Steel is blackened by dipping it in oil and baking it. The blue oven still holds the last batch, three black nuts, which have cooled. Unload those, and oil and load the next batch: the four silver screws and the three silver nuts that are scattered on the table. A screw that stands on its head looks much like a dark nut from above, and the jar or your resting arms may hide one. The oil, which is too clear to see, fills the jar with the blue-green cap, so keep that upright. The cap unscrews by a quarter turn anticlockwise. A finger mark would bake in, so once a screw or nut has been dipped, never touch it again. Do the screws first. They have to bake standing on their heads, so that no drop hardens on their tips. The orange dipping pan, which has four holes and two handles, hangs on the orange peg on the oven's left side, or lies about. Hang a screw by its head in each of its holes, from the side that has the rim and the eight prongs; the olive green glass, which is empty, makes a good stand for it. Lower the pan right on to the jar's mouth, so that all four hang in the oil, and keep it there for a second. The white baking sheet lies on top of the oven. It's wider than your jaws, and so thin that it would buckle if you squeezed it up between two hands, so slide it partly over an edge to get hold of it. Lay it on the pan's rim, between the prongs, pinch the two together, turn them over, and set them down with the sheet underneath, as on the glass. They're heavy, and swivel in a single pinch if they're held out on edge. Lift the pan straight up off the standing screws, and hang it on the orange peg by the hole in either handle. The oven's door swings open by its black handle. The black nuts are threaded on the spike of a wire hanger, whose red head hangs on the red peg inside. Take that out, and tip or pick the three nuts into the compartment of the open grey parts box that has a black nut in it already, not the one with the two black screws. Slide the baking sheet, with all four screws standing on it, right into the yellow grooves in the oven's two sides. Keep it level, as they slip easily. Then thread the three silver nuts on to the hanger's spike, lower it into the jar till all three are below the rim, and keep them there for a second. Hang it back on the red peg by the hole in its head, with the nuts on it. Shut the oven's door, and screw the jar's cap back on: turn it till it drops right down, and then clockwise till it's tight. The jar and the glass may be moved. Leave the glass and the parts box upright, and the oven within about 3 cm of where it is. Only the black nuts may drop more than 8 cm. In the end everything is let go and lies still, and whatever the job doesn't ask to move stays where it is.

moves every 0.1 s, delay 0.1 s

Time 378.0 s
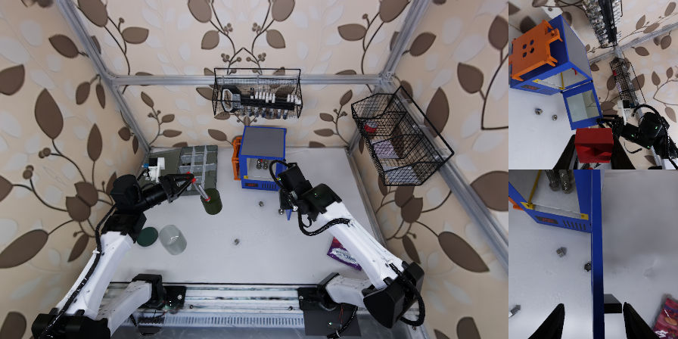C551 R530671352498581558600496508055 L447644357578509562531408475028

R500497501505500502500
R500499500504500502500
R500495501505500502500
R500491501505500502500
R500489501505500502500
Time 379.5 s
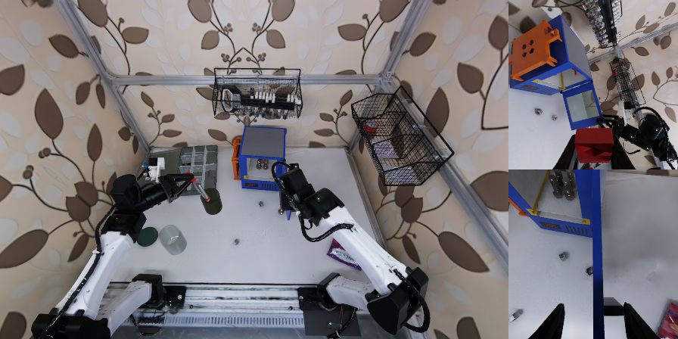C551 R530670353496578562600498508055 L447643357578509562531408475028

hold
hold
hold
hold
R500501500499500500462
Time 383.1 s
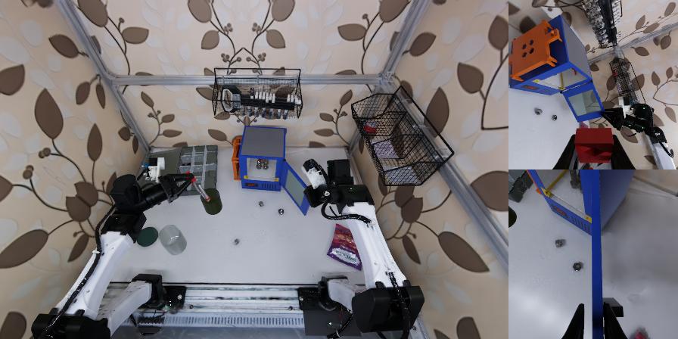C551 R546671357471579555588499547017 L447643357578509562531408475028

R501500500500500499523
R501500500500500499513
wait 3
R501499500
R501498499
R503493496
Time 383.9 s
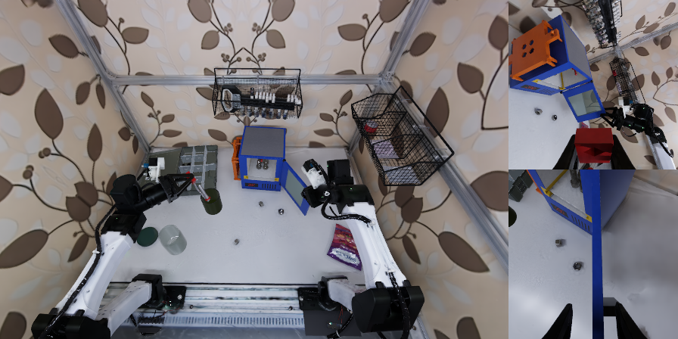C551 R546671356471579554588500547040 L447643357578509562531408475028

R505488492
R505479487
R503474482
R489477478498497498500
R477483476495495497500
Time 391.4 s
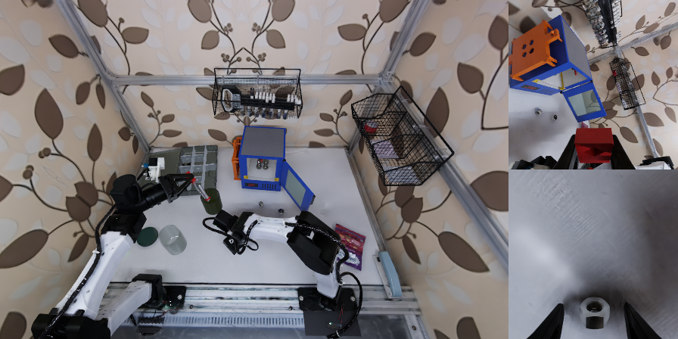C551 R479723329485597516568499573056 L447643357578509562531408475028

hold
hold
hold
hold
hold
R500500500500500500460
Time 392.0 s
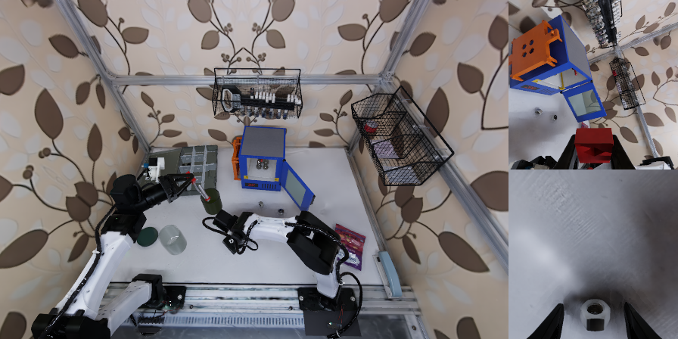C551 R479723329484597517569499573056 L447643357578509562531408475028

R500500500500500500460
R500500500500500500462
R500500500500500500475
R500500500500500500475
R500500500500500500475
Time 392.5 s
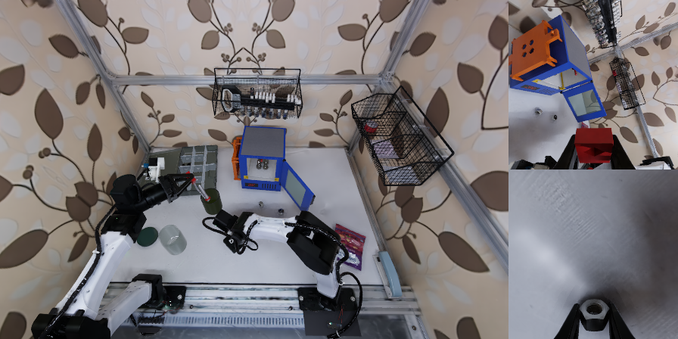C551 R479723329484597517569499573026 L447643357578509562531408475028

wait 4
R500496500
R500492500
R498479501501499501490
R497465502502499503490
R491446506506499508490
R484428511510499514490
R479415514514498519490
R476410516517498522490
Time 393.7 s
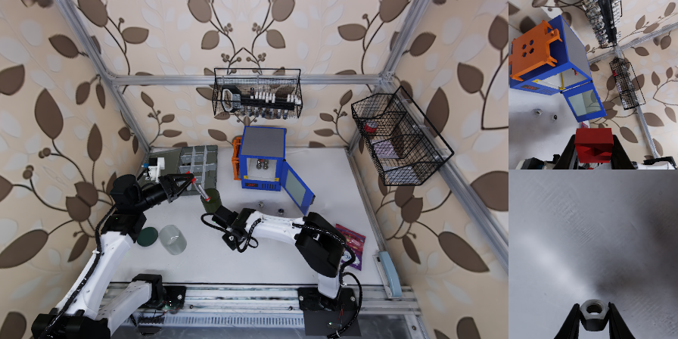C551 R477713330479596520569500573026 L447643357578509562531408475028

R477412516517498522490
R476412516518497523490
R479433513514497518490
R478429513516497519490
R476421514517497521490
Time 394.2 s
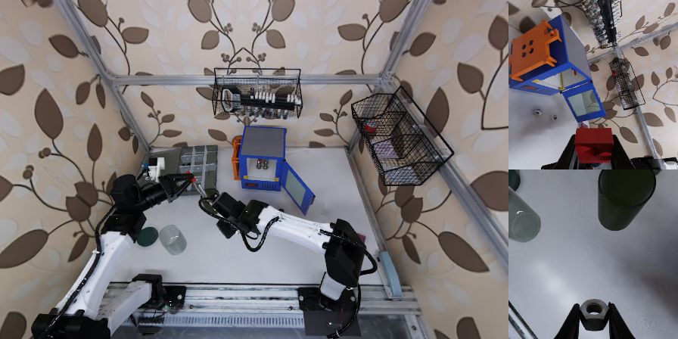C551 R471690335462586534569502573026 L447643357578509562531408475028

R475423514517497521490 L500502500
R476427512516496521490 L500505500
R477432510514496520490 L500512501496500501490
R470411513519495526490 L500514501495500501490
R470412513518495526490 L500514501496500501490
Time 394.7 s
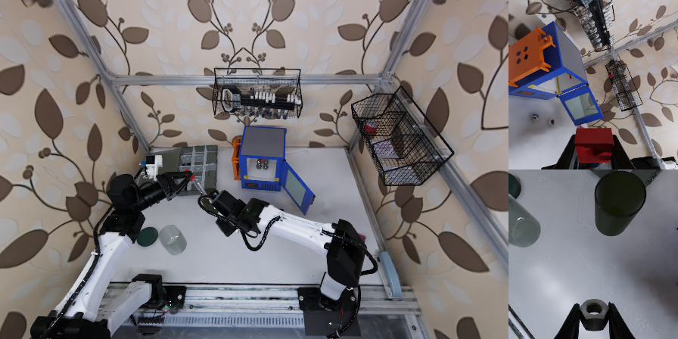C551 R471688337461585536569501572026 L447640357577506563530409471028

R471412513518495526490 L500513500496500501490
R471414513518496526490 L501513500496501501490
R471416512518496525490 L501515500495501501490
R471416512518496525490 L501515500495501501490
R471416512518496525490 L501515500495501501490
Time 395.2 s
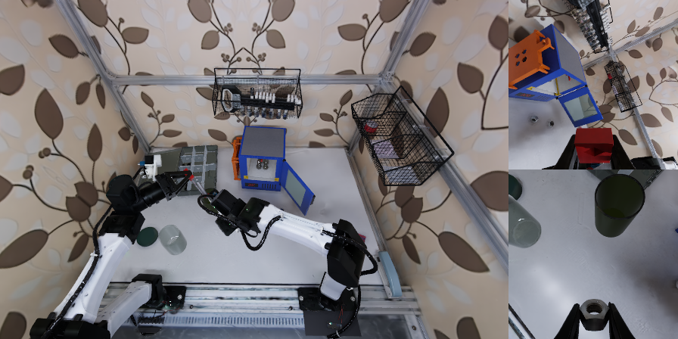C551 R471687337461585537569500572026 L447639357577504564530410470028

R470418512517496526490 L501516500495501501490
R470421512517496526490 L501518500494501502490
R469426512516496526490 L500523502492501503490
R469434512515496524490 L500530503490500504490
R463422516518497529490 L500540505487500504490
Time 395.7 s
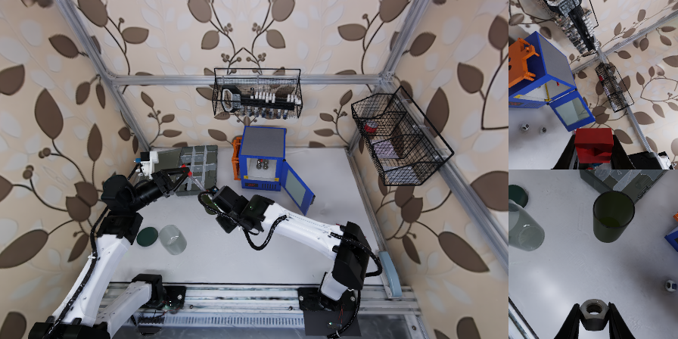C551 R472678338458581540568499573026 L447630355578495562527412460028

R463431515516497527490 L500548507484500505490
R471451512511498520490 L500528505490500502490
R478509518501501504490 L503490496503502500490
R479566521491503489490 L502470493511501498490
R482595520485503481490 L501469496512501498490
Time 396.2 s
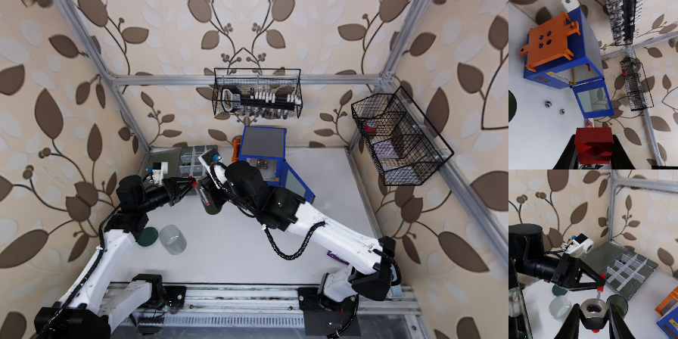C551 R462624340423529558561505579026 L447651358577516562533407484028

R484609518482503477490 L501474499509500498490
R485613518480503475490 L500479503507500498490
R486614518480504475490 L500484503505500498490
R486615518479504475490 L499491503503500499490
R487610514480503476490 L499497502
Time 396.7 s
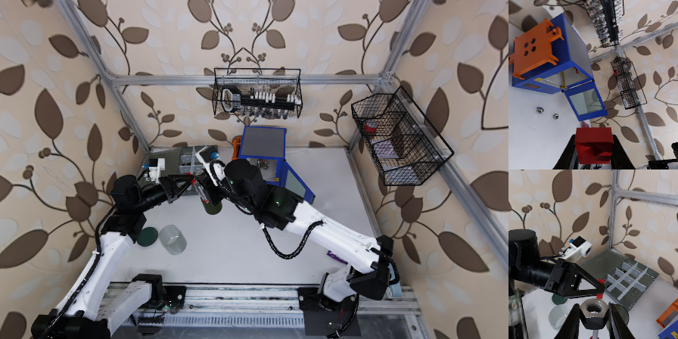C551 R459625341423528557561504579026 L447643357578509562531408475028

R492597511482503478490 L499501502
R498575507486502482490 L499501501
R496532506495501492490
R492492506503500502490
R490476507506500506490
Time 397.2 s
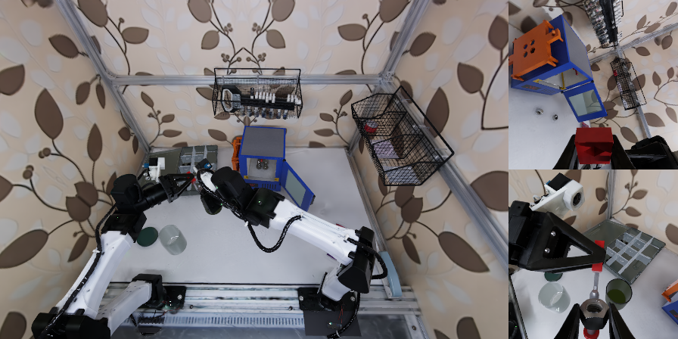C551 R457645344430546554563505577026 L447644357578510562531408475028

R488470507507499508490
R491474506506499507490
R493480504506499505490
R495484504505500504490
R495486503505500503490
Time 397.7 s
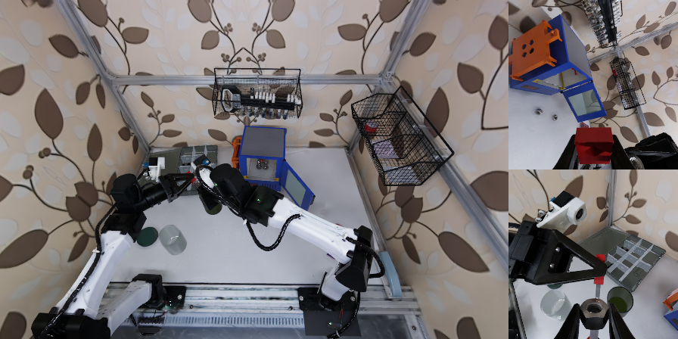C551 R455641345428541555563506577026 L447643357578510562531408475028

R496487503504500503490
R496487503504500503490
R496488503504500503490
R498492502503500502490
R499496501
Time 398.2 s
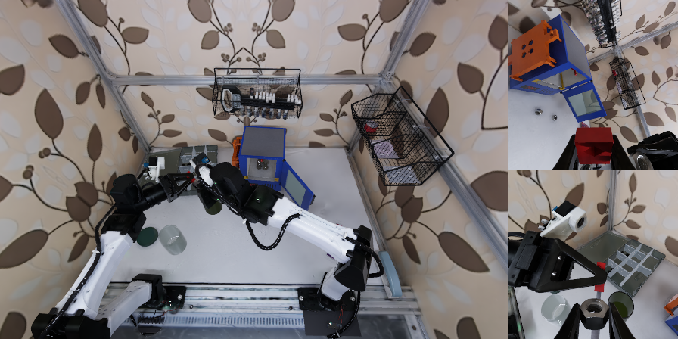C551 R454638346426538556562506578026 L447643357578509562531408475028

hold
hold
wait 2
R499503502499502500490
R498505503499503500490
R497508505498504500490
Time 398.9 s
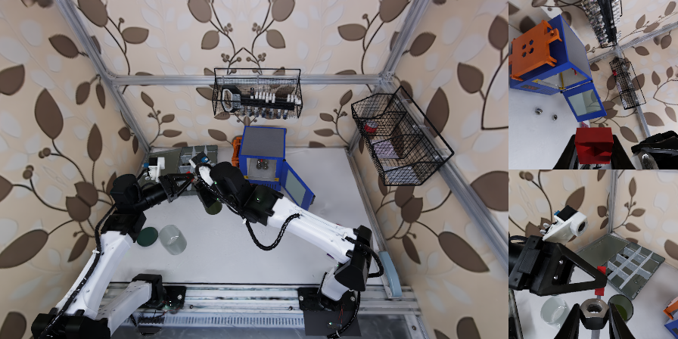C551 R454638347427537557563505578026 L447643357578510562531408475028

R497508505498504501490
R497508505497504501490
R498507503497504502490
R498509502497503501490
R499510500497502501490
